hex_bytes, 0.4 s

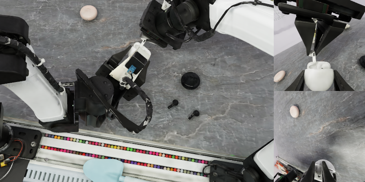R 21 570 424, -45 83 32, 81 54 -25, 15. L -3 598 378, 51 12 85, 76 39 -51, 49. Camera 695, 0 90 44, 100 0 0

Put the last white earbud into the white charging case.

7897E883C8A38307A2DEC800800800800800800EB8
